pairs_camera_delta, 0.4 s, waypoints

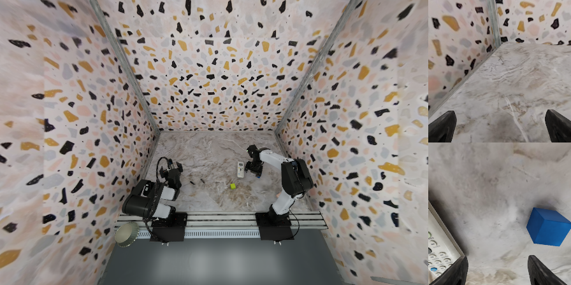R 272 224 906, 0 67 75, 91 31 -28, 65. L -308 159 868, -47 -51 72, 88 -25 40, 94. Camera 877, 0 -66 -75

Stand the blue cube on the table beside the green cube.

R: position x=+48 y=-14 z=-12 rotation rx=-0.1 ry=+6.1 rz=+7.6 grip=-1 | L: position x=+0 y=+0 z=+0
